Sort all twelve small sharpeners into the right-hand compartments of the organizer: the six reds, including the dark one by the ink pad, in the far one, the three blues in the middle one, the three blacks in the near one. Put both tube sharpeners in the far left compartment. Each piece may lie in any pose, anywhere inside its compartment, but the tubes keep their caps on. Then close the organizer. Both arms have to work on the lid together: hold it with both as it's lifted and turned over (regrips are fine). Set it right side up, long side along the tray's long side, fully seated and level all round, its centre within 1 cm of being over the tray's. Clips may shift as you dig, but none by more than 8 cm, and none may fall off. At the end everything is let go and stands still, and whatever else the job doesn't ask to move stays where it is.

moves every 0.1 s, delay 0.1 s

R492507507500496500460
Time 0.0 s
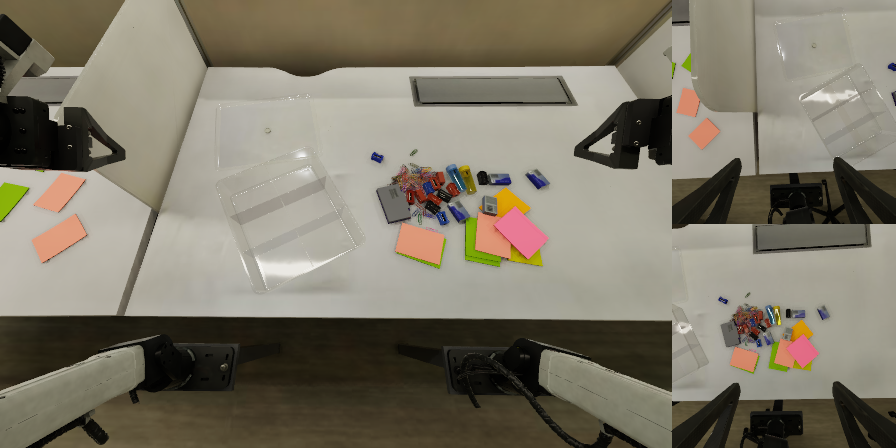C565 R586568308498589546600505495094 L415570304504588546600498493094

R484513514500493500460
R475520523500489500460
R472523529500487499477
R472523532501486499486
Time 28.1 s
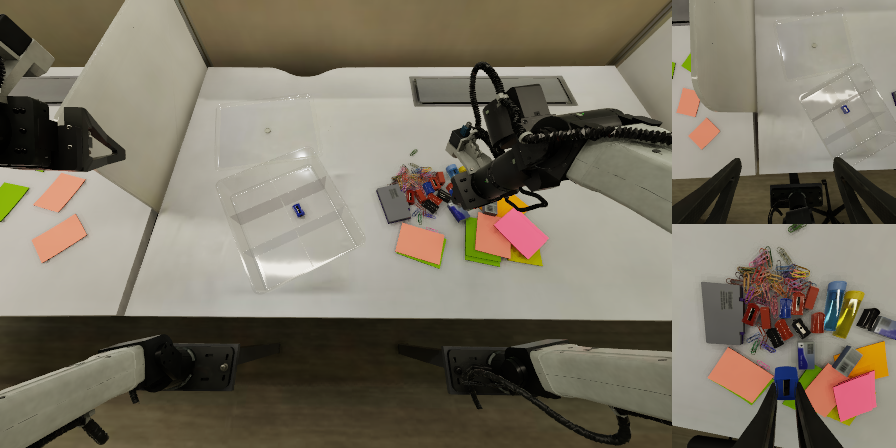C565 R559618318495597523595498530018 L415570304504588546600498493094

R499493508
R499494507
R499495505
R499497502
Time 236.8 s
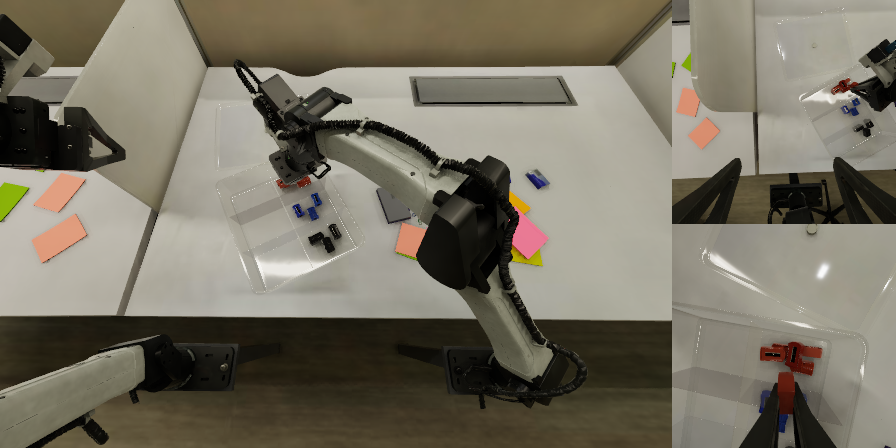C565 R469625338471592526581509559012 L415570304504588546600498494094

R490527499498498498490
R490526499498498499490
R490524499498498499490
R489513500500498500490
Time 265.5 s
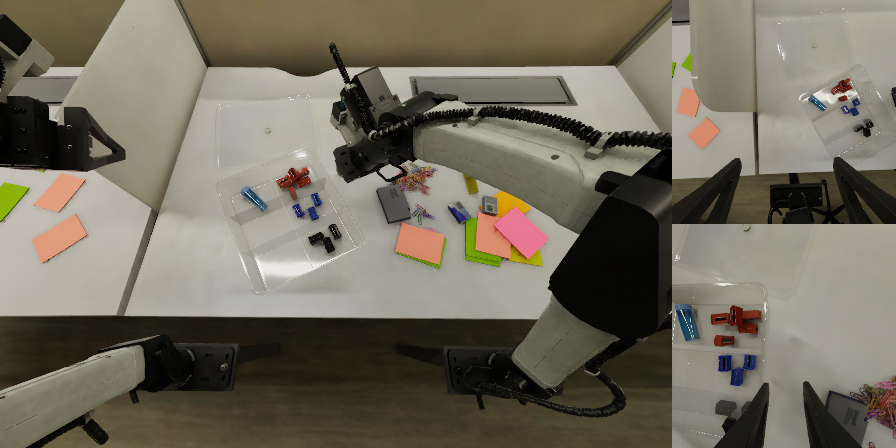C565 R501619338467589532587515547035 L415570304504588546600498494094

R555479511503509495500
R554480509502509494500
R553481508502508494500
R552482507502508494500
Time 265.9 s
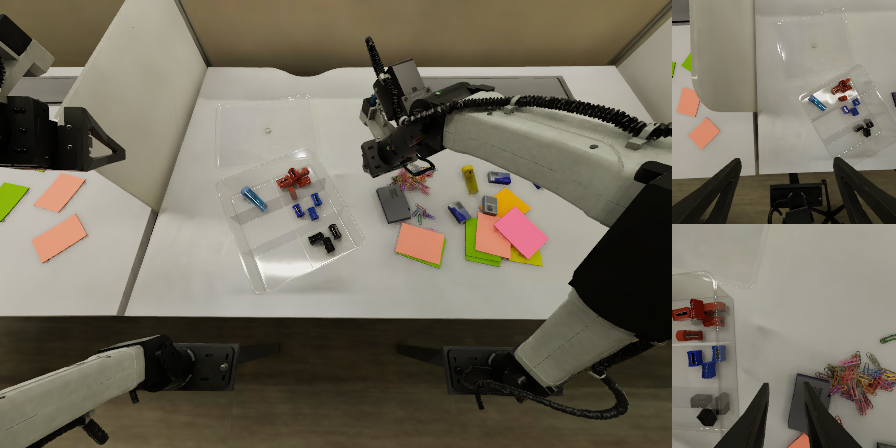C565 R516619341474591532591512539035 L415570304504588546600498494094

R553484506501508494500
R554484506501508494500
R554484506501508493500
R553483505501507493500
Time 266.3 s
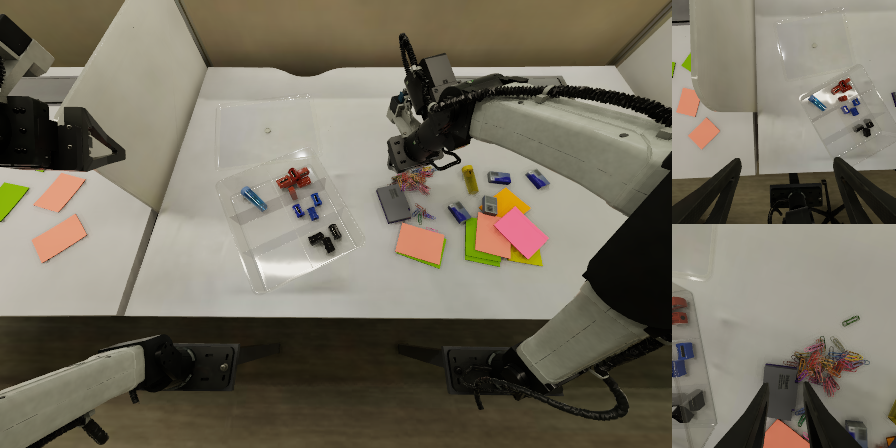C565 R531621343481594529595509531035 L415570304504588546600498494094

R538482503502505495500
R538482503502505495500
R541482505502505495500
R548482506502507495500
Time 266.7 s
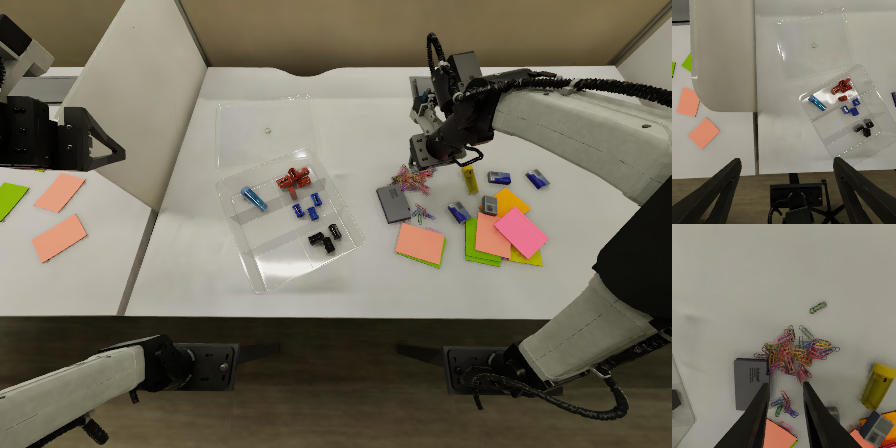C565 R543622343487596526596506526035 L415570304504588546600498494094

R539481507503506496500
R539481508502506496500
R540482508502505496500
R546483510501506496500
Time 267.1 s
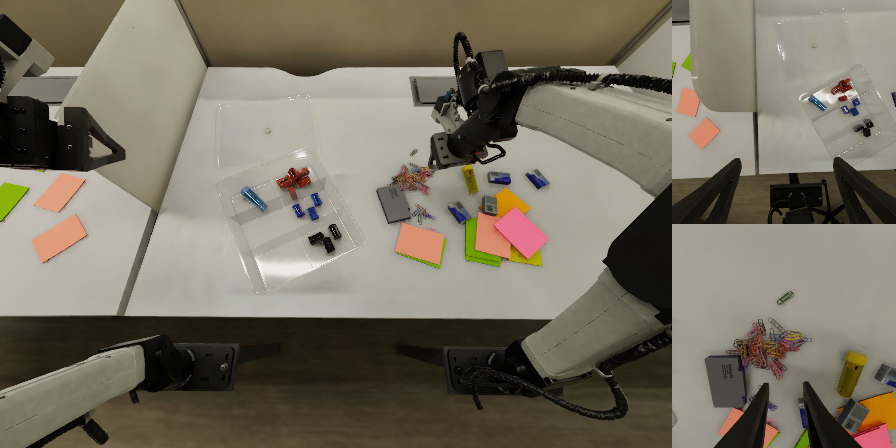C565 R555622344491597524598505519035 L415570304504588546600498494094

R551490511500507495500
R550496510498507495500
R540502508497505496500
R531508504495503496500
